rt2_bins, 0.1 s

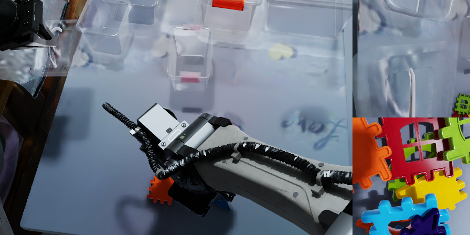R 245 -10 40, 16 -9 -98, 83 -53 18, 51. L 463 266 174, 22 -40 -89, -2 -91 41, 5. Camera 22 6 726, 46 5 -88, 3 -100 -4

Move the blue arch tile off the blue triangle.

0 128 128 140 128 128 128 128 128 128 128 128 128 128 255
